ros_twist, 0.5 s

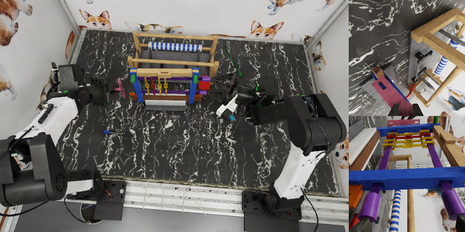R 389 -76 133, 22 98 -1, 3 1 100, 84. L 356 281 121, 61 -45 -66, 75 4 66, 14. Camera -33 35 801, 40 3 -92, 8 -100 1

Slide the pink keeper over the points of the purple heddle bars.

right_twist: {linear: {x: -0.003, y: 0.019, z: 0.006}, angular: {x: 0.01, y: -0.03, z: 0.03}}
right_gripper: {position: 0.085}
left_twist: {linear: {x: 0.001, y: -0.001, z: 0.000}, angular: {x: 0.00, y: 0.01, z: 0.00}}
left_gripper: {position: 0.000}
